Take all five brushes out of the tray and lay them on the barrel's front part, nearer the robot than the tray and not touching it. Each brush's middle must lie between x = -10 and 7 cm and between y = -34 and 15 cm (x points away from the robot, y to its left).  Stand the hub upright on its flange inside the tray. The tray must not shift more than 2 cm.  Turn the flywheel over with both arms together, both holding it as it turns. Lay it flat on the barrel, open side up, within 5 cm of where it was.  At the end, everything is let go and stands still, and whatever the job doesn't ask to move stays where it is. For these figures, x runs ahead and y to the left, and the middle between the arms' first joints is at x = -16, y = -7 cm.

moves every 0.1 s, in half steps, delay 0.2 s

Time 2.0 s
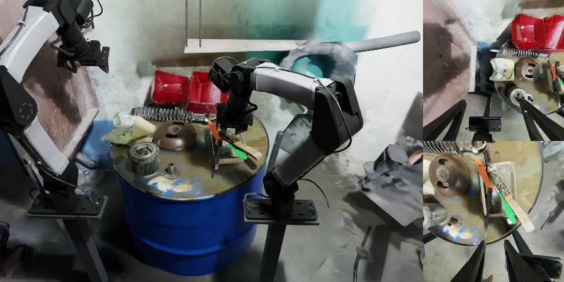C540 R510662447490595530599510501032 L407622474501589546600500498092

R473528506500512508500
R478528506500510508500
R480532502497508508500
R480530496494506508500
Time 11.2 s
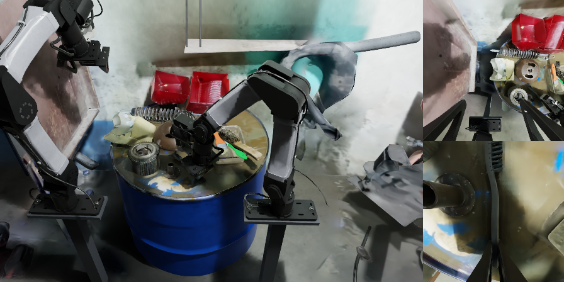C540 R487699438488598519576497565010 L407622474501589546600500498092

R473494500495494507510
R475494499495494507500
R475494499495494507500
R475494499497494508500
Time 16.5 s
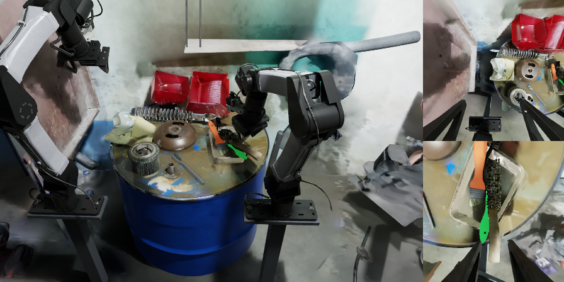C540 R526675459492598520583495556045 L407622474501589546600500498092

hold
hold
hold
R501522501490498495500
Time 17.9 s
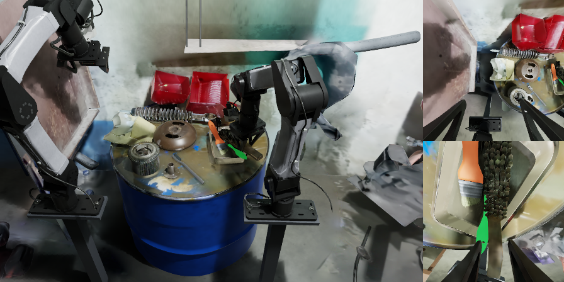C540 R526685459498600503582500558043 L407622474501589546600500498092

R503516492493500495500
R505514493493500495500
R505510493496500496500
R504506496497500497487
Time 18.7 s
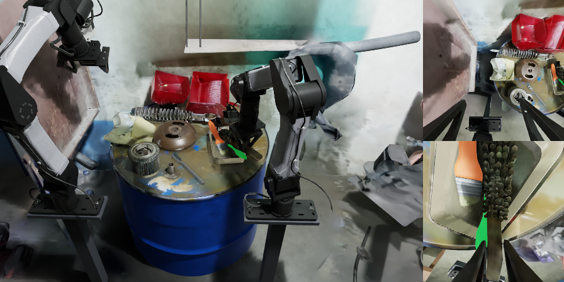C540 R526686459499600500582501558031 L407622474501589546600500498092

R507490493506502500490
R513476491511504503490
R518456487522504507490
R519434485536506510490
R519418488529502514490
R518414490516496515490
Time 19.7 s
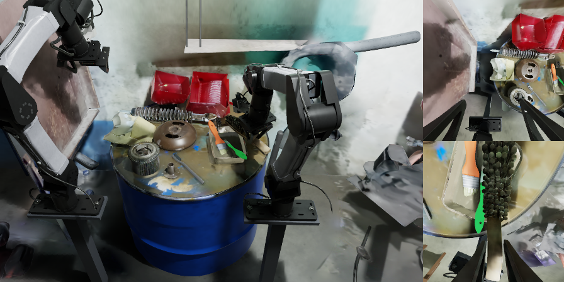C540 R531674456495599513583497555031 L407622474501589546600500498092

R488476508511496509490
R488476511511498509490
R489478512510498508490
R494484511508500506490
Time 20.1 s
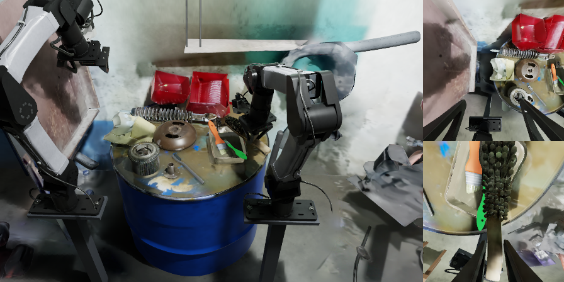C540 R531674454494599511582499557031 L407622474501589546600500498092

R495492507
R498498504
hold
hold
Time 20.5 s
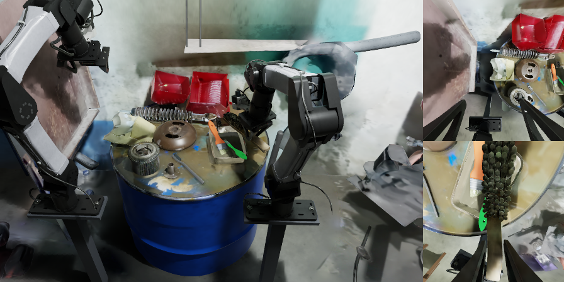C540 R530671455491598515582499557031 L407622474501589546600500498092

hold
R474500486500492500490
R449498470501484501490
R431496460501478501490
R427500452501478501490
R430506450499482501490
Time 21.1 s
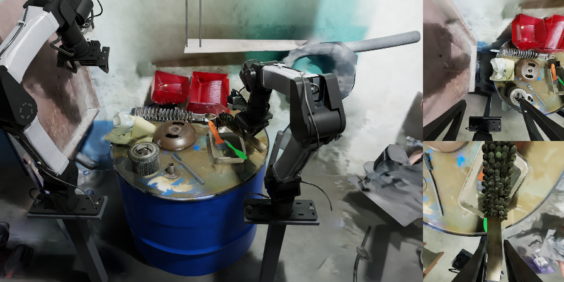C540 R525670454489598515578499563031 L407622474501589546600500498092

R437510451497484500490
R437514451499484499490
R436516453500484500490
R437516457503484500490
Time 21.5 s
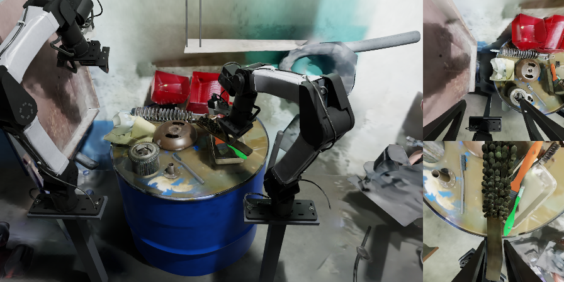C540 R512669446484598514566500575031 L407622474501589546600500498092

R435520464506484500490
R431522468506482500490
R435526472507482499490
R432532475507478499490
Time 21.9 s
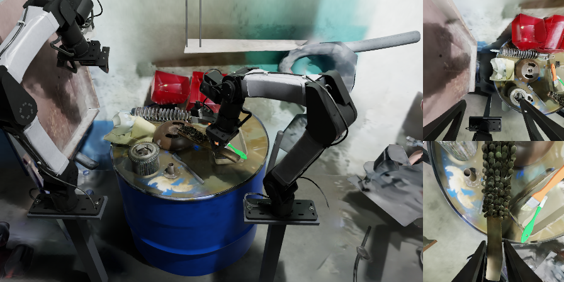C540 R501669437479597511554502584031 L407622474501589546600500498092

R428534476510474502490
R441530488510480502490
R444536491511476503490
R445542490511470503490
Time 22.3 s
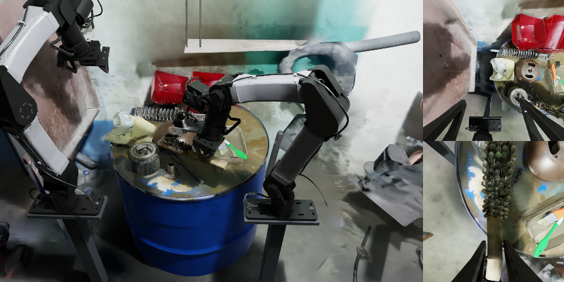C540 R491671430476597508540503592031 L407622474501589546600500498092

R441550494515460508490
R442556498516454512490
R457572506515468511490
R466580507511478509490
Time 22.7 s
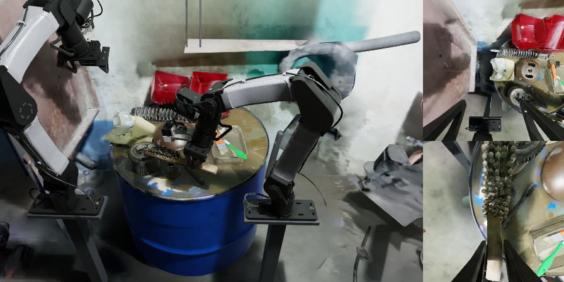C540 R483675428472596507525500597031 L407622474501589546600500498092

R474570504507488507490
R477562504503492503490
R479554503501496499490
R483556502499496496490
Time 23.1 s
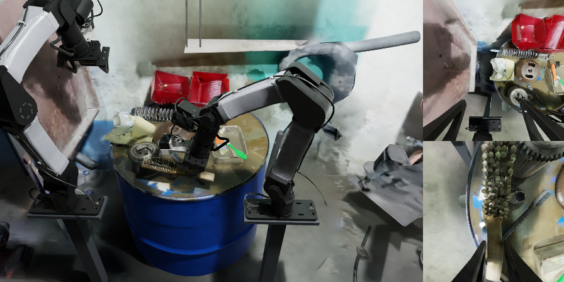C540 R481685429470595507515497599031 L407622474501589546600500498092

R492550500499498493490
R497542497499498493490
R503538495498498491490
R506536492496498490490
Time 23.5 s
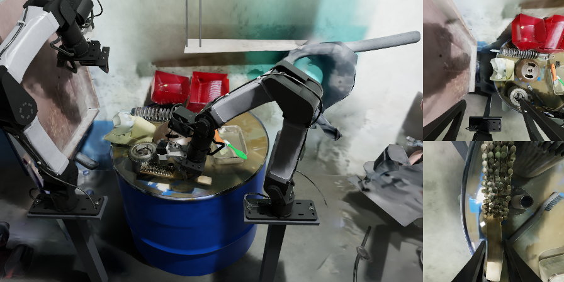C540 R479690429472596506514498599031 L407622474501589546600500498092

R506534492496498490490
R509532492496498490490
R510530491496498487490
R512530489496498487490
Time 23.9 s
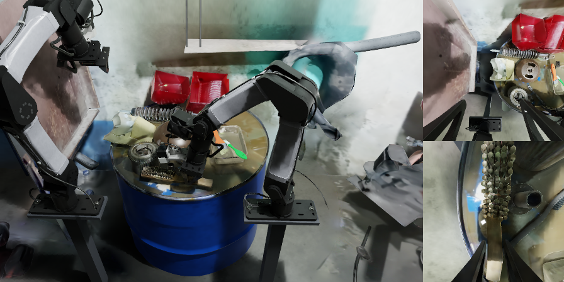C540 R480693429475597504514499599031 L407622474501589546600500498092

R510526491496498490514
R510520491498498491512
R509518492498498491509
R509518492498498491500
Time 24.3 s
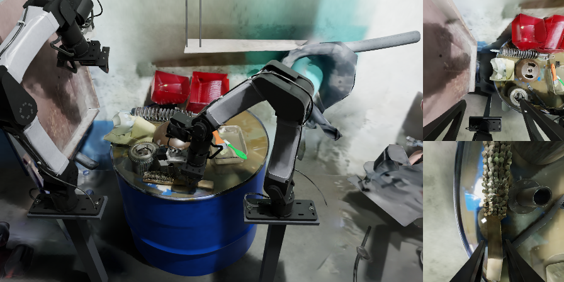C540 R481695429477597503514500599038 L407622474501589546600500498092

R509518492498498491500
R509518492498498491500
R507516493499498493500
R506510495
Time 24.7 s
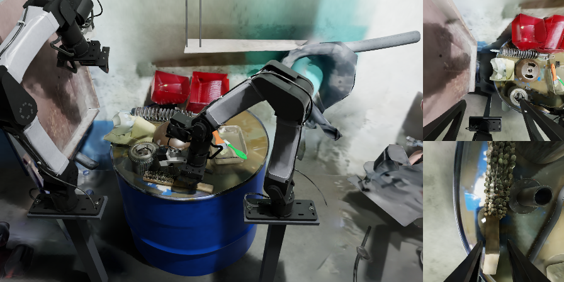C540 R481695428478598503514500599042 L407622474501589546600500498092

R504504499
R504504502
R504502502
R504502502
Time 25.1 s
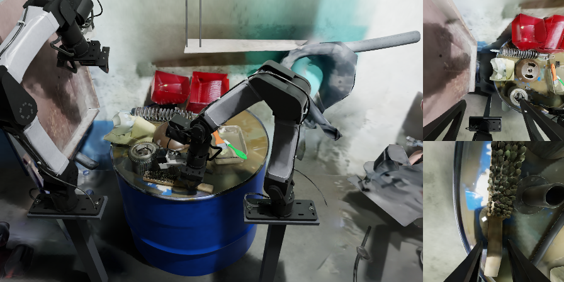C540 R481696427480598502513501599042 L407622474501589546600500498092

R504502502
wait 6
R503472500505500512500
R500442500510500523500
R504434504510516520500
R502436511505534514500
R515460519499548501486
R524468527495556497486
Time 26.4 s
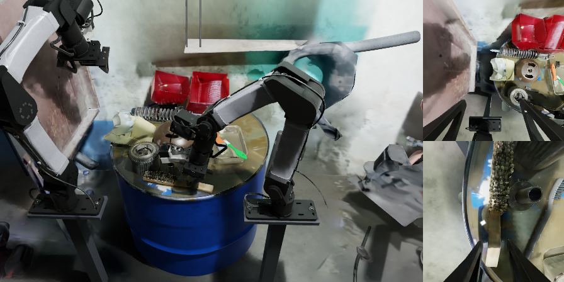C540 R481690428472596506515498599042 L407622474501589546600500498092

R529460544496560498492
R534454556497562500500
R544454570499562501500
R554458572500558500500
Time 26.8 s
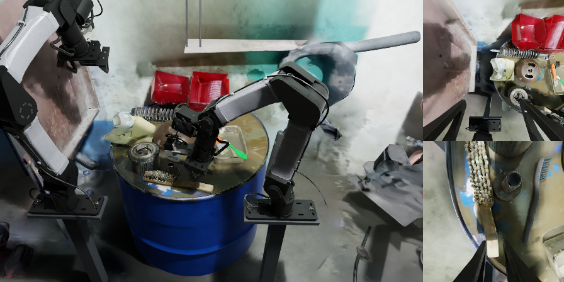C540 R485688430478597509537500593029 L407622474501589546600500498092

R542464556501544501500
R542466556501538501500
R545466562501536501500
R550466571501538501500
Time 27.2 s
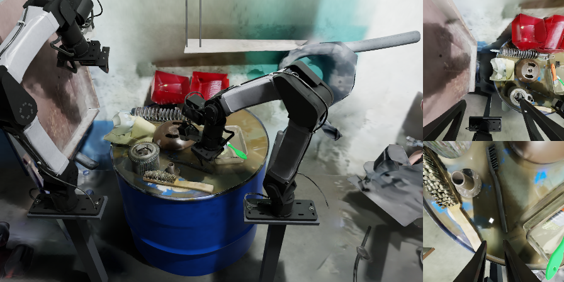C540 R493686439484598512560500580028 L407622474501589546600500498092

R551468572501536501500
R552474569501532501500
R553480568500530500500
R540486550499522499500
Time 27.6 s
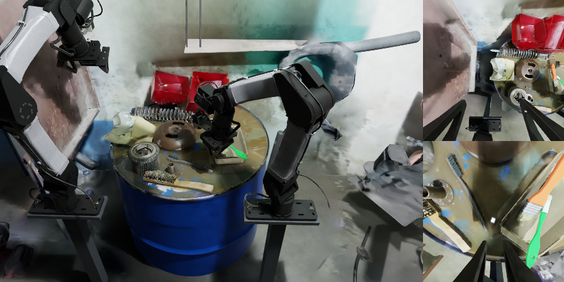C540 R502683450487598515575500566028 L407622474501589546600500498092

R532488544499516499500
R528486540499512499500
R529486541500512500500
R525486537500510500500
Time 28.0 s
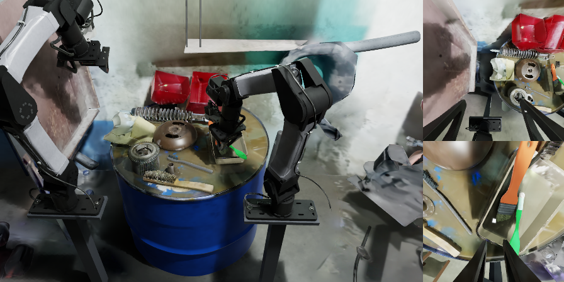C540 R508683457490598515583500556028 L407622474501589546600500498092

R518488529500508500500
R514488525500506500500
R513488523501506501500
R513488523501506501500
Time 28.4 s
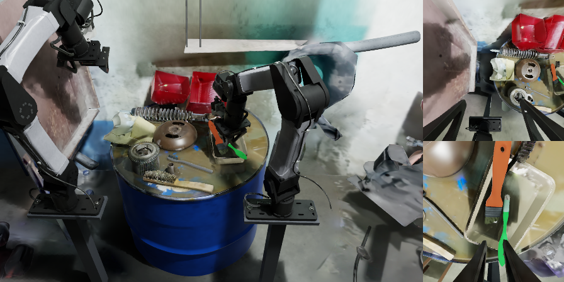C540 R512683462492598515586499551028 L407622474501589546600500498092

R513488523501506501500
R510488523500506503500
R507488520
R503488516
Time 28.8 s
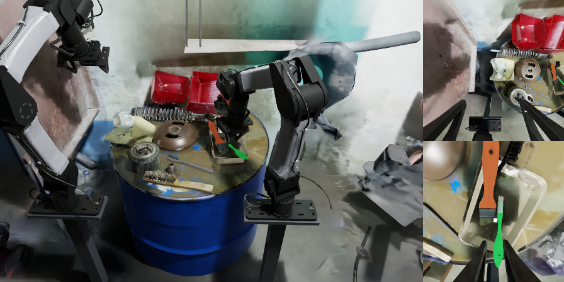C540 R515683464493599516587499548028 L407622474501589546600500498092

R499488511
R500488508
R498488510
R500490508
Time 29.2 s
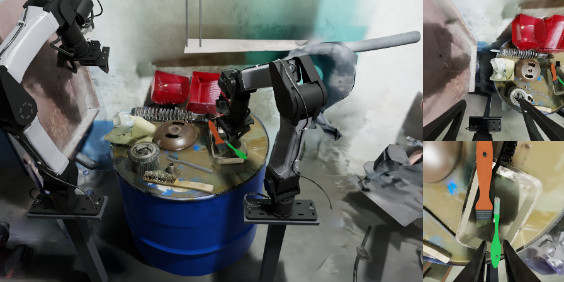C540 R516682465493599516588499547028 L407622474501589546600500498092

R500496503
hold
hold
hold
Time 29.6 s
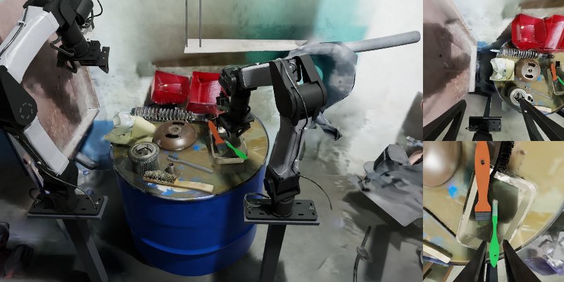C540 R516681467493598517588499547028 L407622474501589546600500498092

hold
hold
R500524497492504497500
R503546497482506492500
R504560496477506489500
